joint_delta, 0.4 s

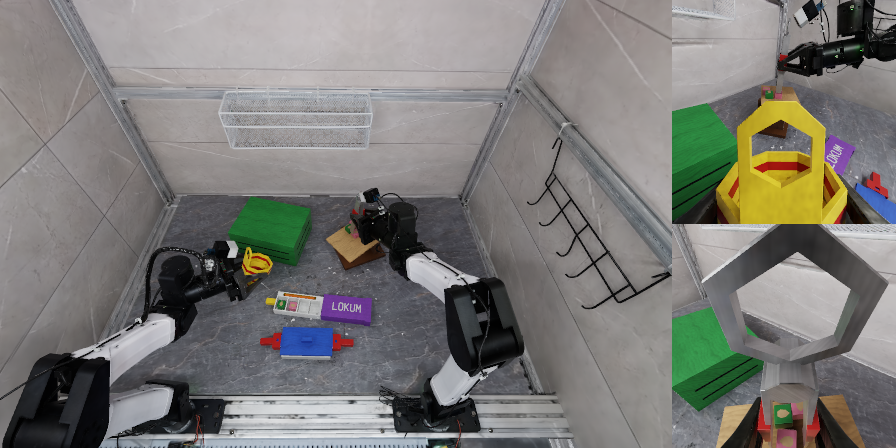R joints 15 94 56 21 -19 -6, 466 -132 210, 80 54 -28, 56 -83 1, 32. L joints -7 69 24 32 52 4, 298 136 199, 51 -85 -12, -85 -52 11, 67. Camera -138 -54 877, 65 -1 -76, -1 -100 1

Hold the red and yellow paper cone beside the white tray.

R500521492504500500497 L500500500500500500493
